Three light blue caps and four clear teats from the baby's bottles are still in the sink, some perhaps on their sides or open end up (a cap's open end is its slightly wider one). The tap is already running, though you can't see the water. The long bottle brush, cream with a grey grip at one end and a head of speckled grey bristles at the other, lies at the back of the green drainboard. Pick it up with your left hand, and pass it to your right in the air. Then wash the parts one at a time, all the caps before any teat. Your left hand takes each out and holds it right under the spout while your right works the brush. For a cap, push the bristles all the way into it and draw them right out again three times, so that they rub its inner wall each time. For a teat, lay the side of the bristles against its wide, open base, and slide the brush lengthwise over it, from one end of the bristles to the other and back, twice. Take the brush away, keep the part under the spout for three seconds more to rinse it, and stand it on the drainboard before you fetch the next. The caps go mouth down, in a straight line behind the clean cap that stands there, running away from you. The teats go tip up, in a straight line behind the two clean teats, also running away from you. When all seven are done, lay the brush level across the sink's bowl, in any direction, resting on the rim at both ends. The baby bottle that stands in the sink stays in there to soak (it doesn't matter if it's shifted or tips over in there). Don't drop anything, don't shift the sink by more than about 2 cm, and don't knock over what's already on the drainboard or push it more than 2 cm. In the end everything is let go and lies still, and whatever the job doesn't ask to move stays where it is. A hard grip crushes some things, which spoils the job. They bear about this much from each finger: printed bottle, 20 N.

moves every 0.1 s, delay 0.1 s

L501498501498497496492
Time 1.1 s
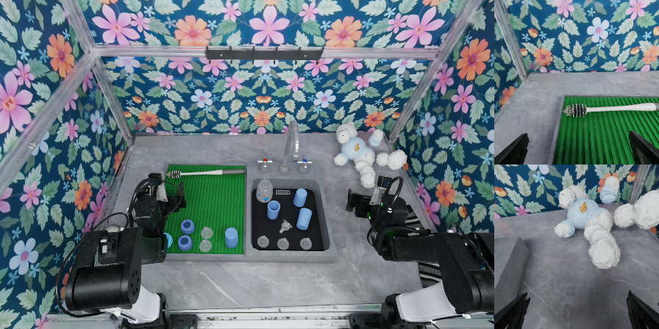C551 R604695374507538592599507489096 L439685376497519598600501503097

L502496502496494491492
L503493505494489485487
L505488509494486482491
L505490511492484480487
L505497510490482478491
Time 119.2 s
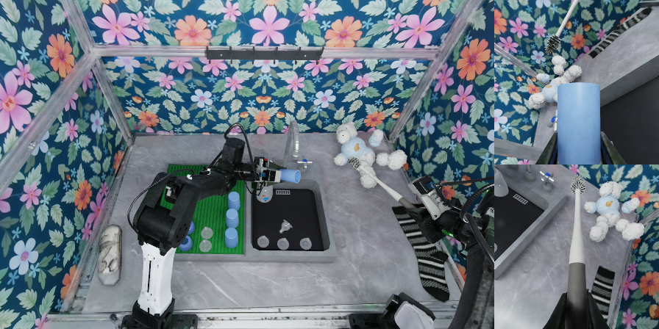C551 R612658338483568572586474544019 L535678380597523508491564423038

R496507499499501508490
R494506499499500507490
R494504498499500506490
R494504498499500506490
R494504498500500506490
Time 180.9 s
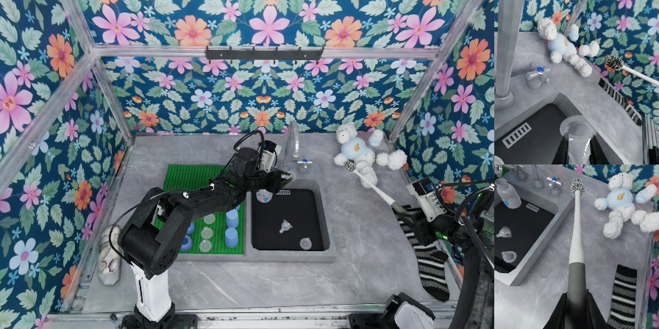C551 R608662337476568570590488542019 L538675376585534540552446434018

R508499504504497496490
R508498504504497496490
R507499504504497497490
R505499503503498498490
R501499502502498498490
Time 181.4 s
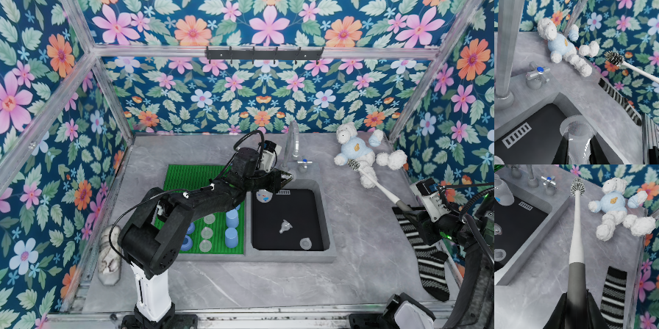C551 R611662338478566572589483543019 L538675376585534540552446434018

R500498501
R499499501
hold
hold
hold
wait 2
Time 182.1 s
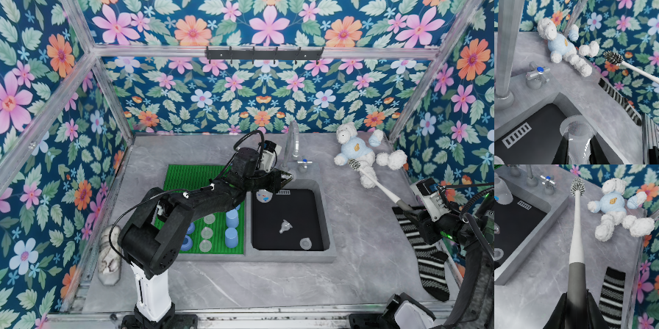C551 R611662338478566572588482544019 L538675376585534540552446434018

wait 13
L491504499498497504490
L481509498496495508490
L467514497493492514490
L456518497491490519490
L449521496489489522490
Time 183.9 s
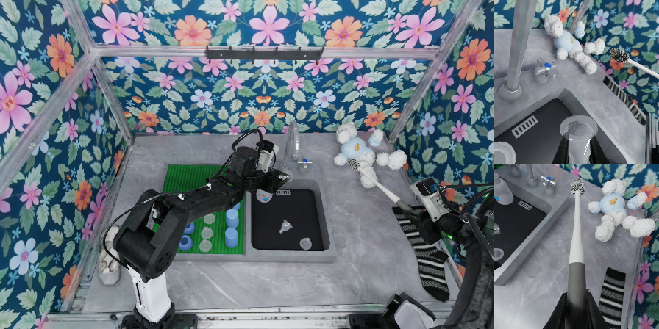C551 R611662338478566572588482544019 L532675376580541543560448439018

L446525494487490523490
L459522494488493519490
L459516494488494518490
L457510494489495518490
L461505494491495515490
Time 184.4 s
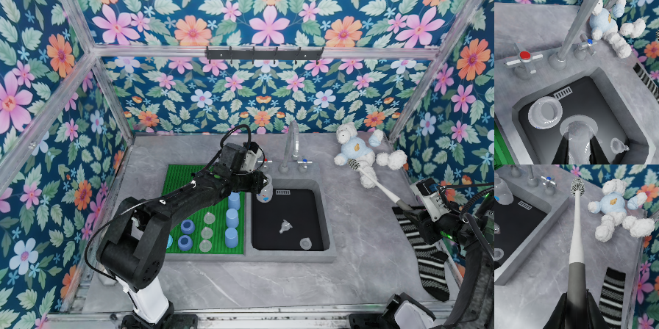C551 R611662338478566572588482544019 L516681375563564544576457452018

L457503493491496516490
L455505490489496518490
L460505491490497516490
L457506489488497517490
L454508486486498518490
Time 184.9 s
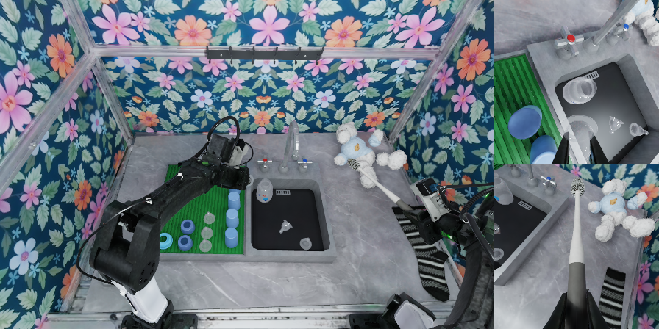C551 R611662338478566572588482544019 L502681375548577541586468460018

L460507488488498516490
L458514487486498518490
L456523483483499520490
L465522485484500516490
L464529485482500517490
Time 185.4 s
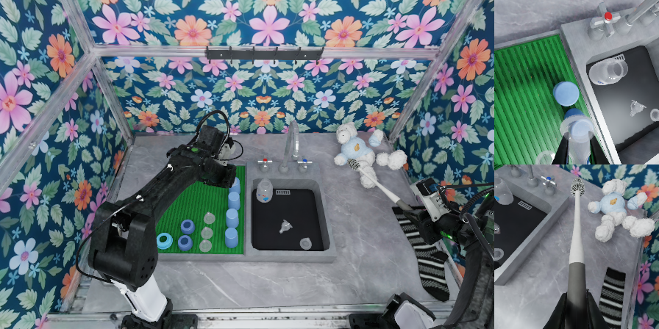C551 R611662338478566572588482544019 L488681374532588534592480466018

L463534483481500519490
L463540484479500521490
L464542483478500521490
L473534485482501516490
L479530485483501514490
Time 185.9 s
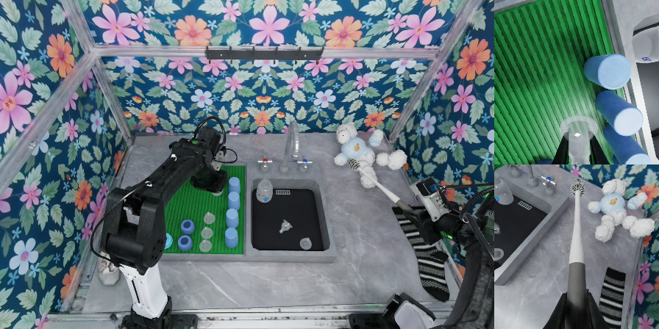C551 R611662338478566572588482544019 L478693372513598516594493467018

L483527486484501513490
L486526489484501512490
L487525487485501511490
L490522486488501508490
L492518486490500506490
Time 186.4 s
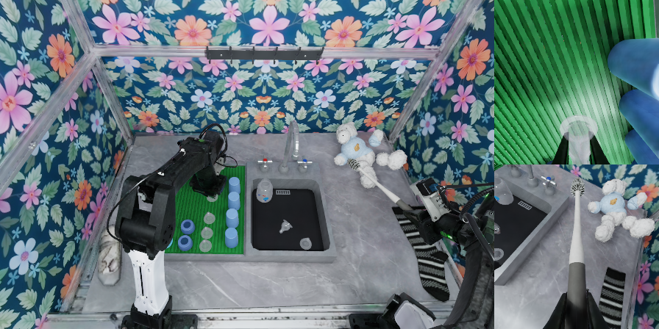C551 R611662338478566572588482544019 L475699372503600507594499467018

L494517487492500504490
L494519487492500504490
L495522487492500503490
L495524487492500503490
L495523486492500503490
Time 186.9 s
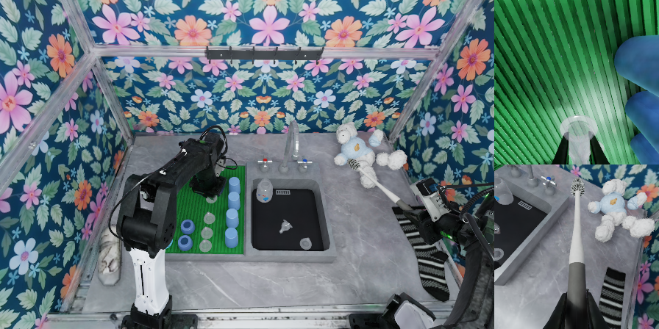C551 R611662338478566572588482544019 L474701372503600507594500467018

L495519487492500503490
L495516487492500503490
L495515487492500503490
L495515486492500503490
L495514486492500503490
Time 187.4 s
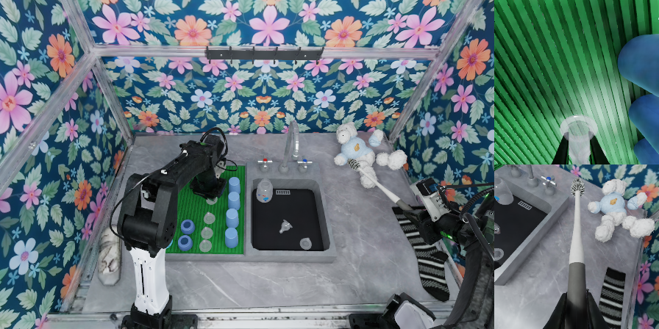C551 R611662338478566572588482544019 L474703372503600507594500467018

L495513487492500503490
L496508489494500502490
L497503492496500502490
L498500494
L498500495
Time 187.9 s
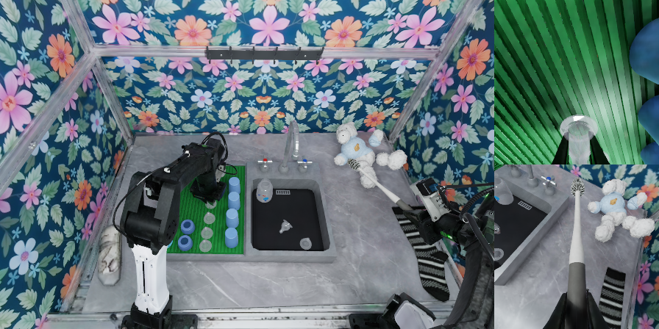C551 R611662338478566572588482544019 L474706370501600502594500467018

L498500495
L499500496
L499500497
L499500498
hold
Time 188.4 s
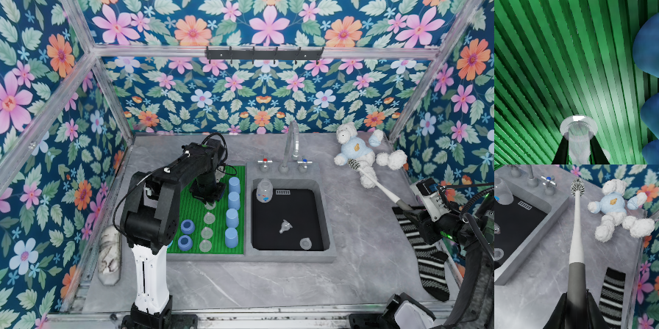C551 R611662338478566572588482544019 L473706369500600500594500467018

hold
hold
L501500502
L501500503
L502500503
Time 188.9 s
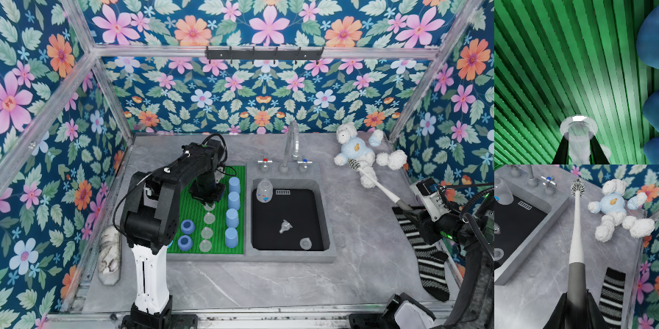C551 R611662338478566572588482544019 L473706368499600499594501467018

L502500503
L502499503502500499524
L501499503502500499524
L502499503502500499518
L503499503
L503499502
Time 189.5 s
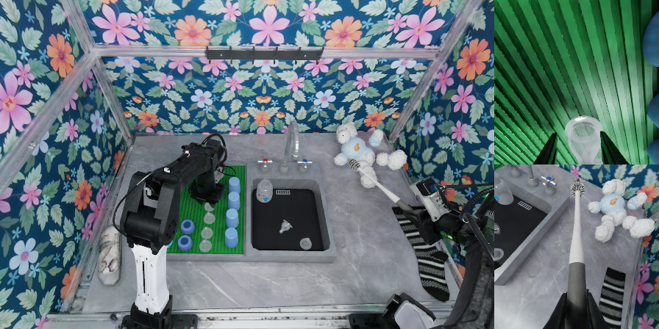C551 R611662338478566572588482544019 L472706368498600499594502467041

L502499503
L501499502
hold
hold
hold
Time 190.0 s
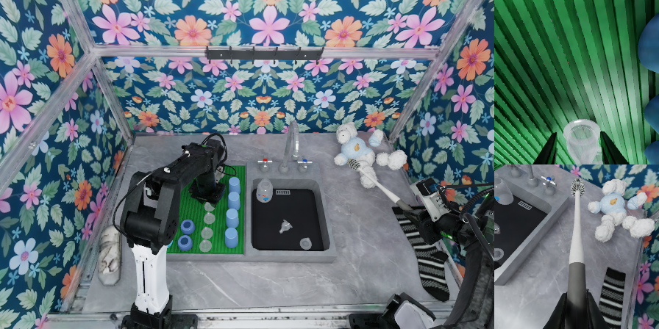C551 R611662338478566572588482544019 L472706369499600500594501467041

L500498500
L500498500
L500498500
L500497500
L500498500
L500498500
L501484500
L501470499
L508449496500499500500
L515433493501498499500
L530433484501496499500
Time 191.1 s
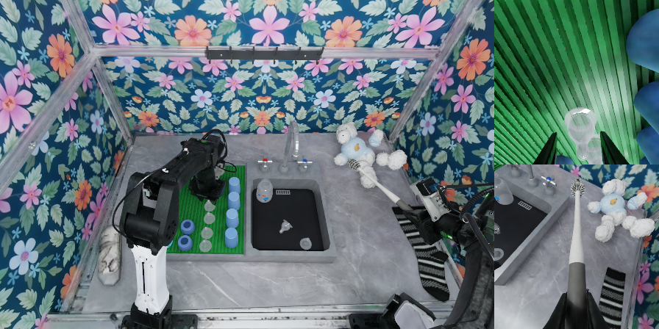C551 R611662338478566572588482544019 L474696370499600502594501467041

L540442473498495500500
L543464468496494501500
L540481470495493501500
L535492473495492502500
L522495484497492502500
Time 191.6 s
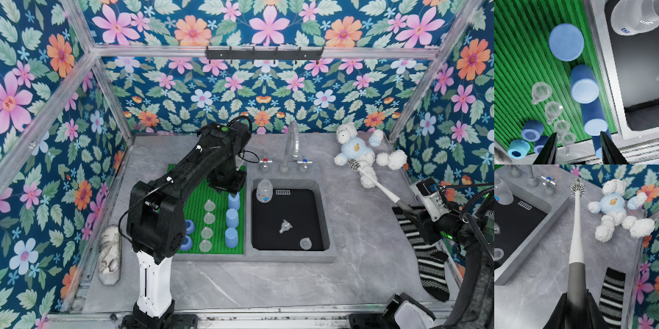C551 R611662338478566572588482544019 L492681361500600502595500468041

L525499488498493501500
L530506488498493501500
L537509486497494502500
L530509490498495502500
L530510492498495502505
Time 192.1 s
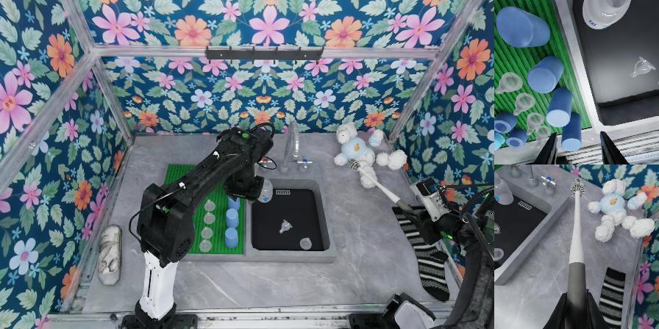C551 R611662338478566572588482544019 L505681355501600501596499471041

L530512491499494502505
L537514491499494501500
L529512492499495501500
L531513493500495501500
L532514494500494501500
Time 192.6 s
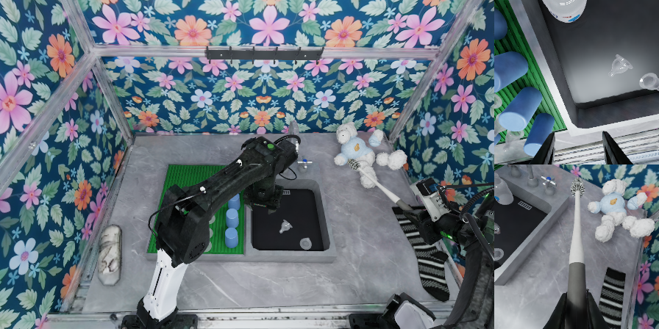C551 R611662338478566572588482544019 L517684349500600500596500474045

L539517494500494501500
L531516495500496501500
L530518493500496501500
L531518493500495501500
L538520493501494501500
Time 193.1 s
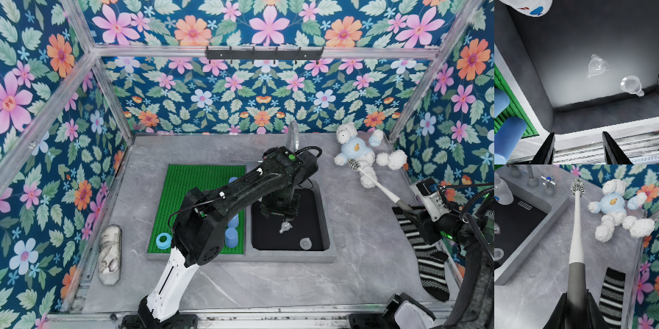C551 R611662338478566572588482544019 L529688346500600500597499477045

L530517495501495501500
L529520492500495502500
L529520493500495502500
L532521493501495501500
L524521492500496503500
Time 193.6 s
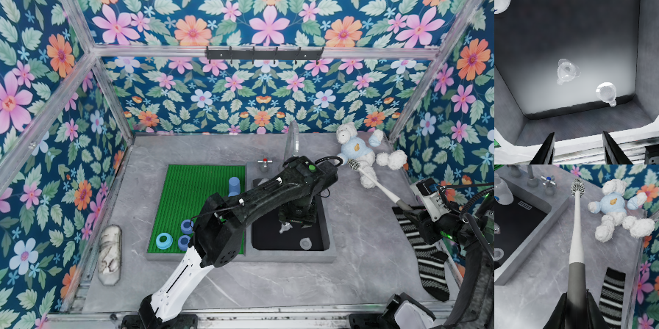C551 R611662338478566572588482544019 L543694343503600501598498480045

L518520491499496503500
L515518495500496503500
L511517497500497503500
L510517496500497503500
L508516496500498504500
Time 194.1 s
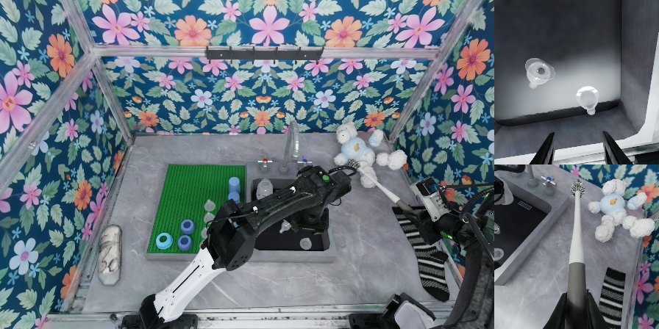C551 R611662338478566572588482544019 L549699340503600500598498482045

L507515497500498503500
L506514498500499503500
L505514497500499504500
L506515498500499503500
L504514497500499504500
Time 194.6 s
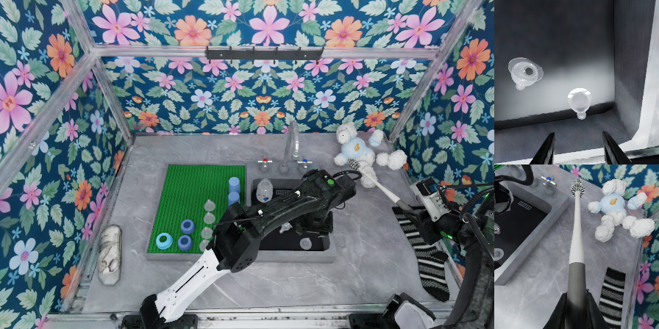C551 R611662338478566572588482544019 L553701339503600501598497483045

L500513498499499504500
L499511499500499504500
L498510499500499504500
L498510499500499504500
L498510499500499504500
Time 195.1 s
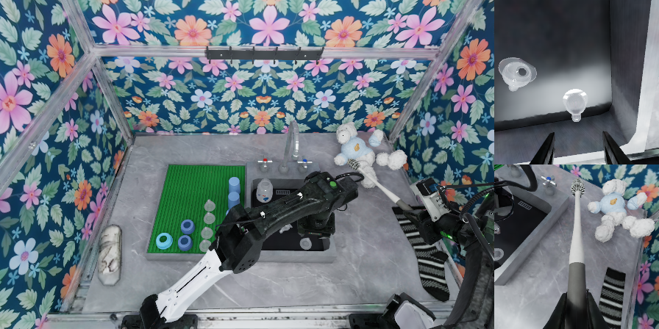C551 R611662338478566572588482544019 L554702339503600500599497483045

L498509500500499504500
L498505500
L498501501
L498499501
hold
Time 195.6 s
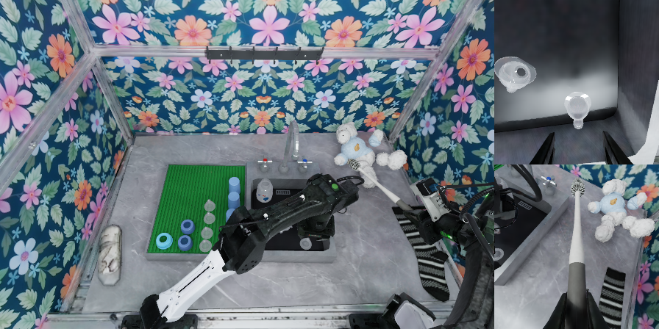C551 R611662338478566572588482544019 L553704338499600500599501484045

hold
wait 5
L501508500500500499505
L501515500500500499505
L501519500
L504512501501500497500
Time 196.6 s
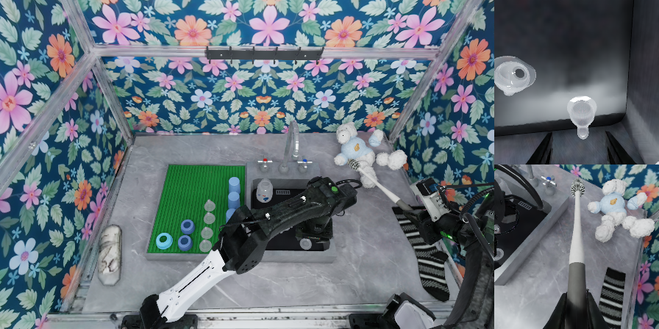C551 R611662338478566572588482544019 L551710338495600498599505484049

L507505504502500495500
L507502504502500495500
L506500503502500495500
L505500503502500496500
L504499502502500496500
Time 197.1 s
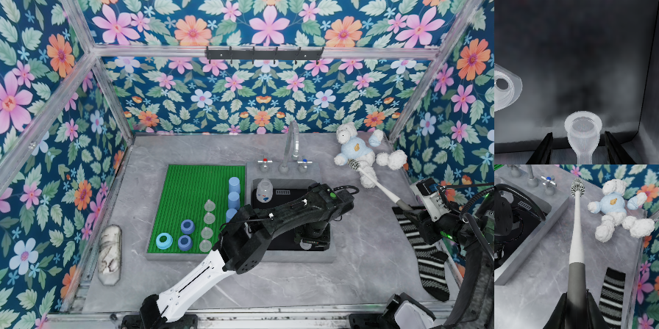C551 R611662338478566572588482544019 L552716338495600498599504484049

L505498502502500496500
L504496502502500496500
L505492503502500496500
L504492502502500496500
L504492502502500496500
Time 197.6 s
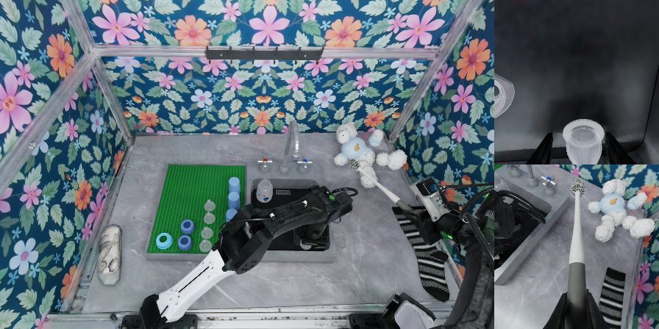C551 R611662338478566572588482544019 L552717338497600499599503484049

L503492502501500497500
L503492502501500497500
L503492501501500497500
L502492501
L502493501
